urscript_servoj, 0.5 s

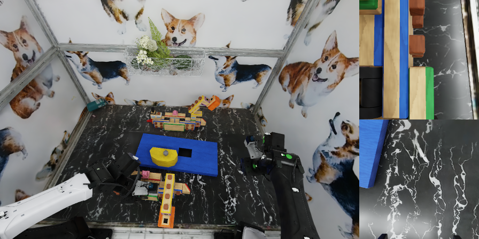R joints -16 66 60 -63 -9 -20, 248 -347 166, 37 4 -93, 13 -99 1, 53. L joints -44 70 46 -45 22 46, 141 76 111, -2 -51 -86, -100 7 -2, 16. Camera -49 -51 803, 65 0 -76, 2 -100 2
servoj([-0.2854, 1.1509, 1.0417, -1.0953, -0.1573, -0.3542]) # right
rq_move(108) # right
servoj([-0.7745, 1.2176, 0.8077, -0.7888, 0.3800, 0.8073]) # left
rq_move(211) # left

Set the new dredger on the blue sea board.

rq_move(107) # right
servoj([-0.7651, 1.1844, 1.1882, -1.1162, 0.4096, 0.8219]) # left
rq_move(255) # left
